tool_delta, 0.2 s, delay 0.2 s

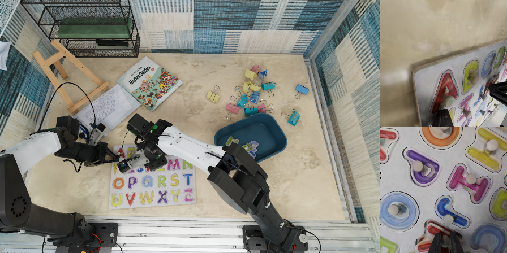R -161 766 185, -36 91 -18, -52 -3 85, 8. L -281 773 207, 64 77 2, 77 -64 5, 0. Camera 791, -1 92 40, 100 1 0

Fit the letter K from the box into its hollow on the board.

R506497505501501500493 L494486505507497498500
